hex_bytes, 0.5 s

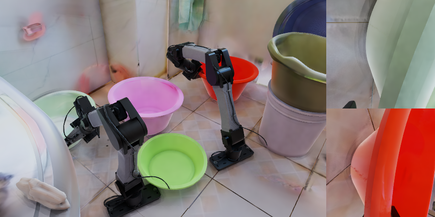R 202 700 1129, 65 62 44, 57 -78 26, 19. L -354 778 773, -49 75 45, -63 -66 41, 58. Camera 875, 0 64 77, 100 0 0

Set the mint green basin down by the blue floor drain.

800800800800800800FFF7F98088237F18047F3FFF
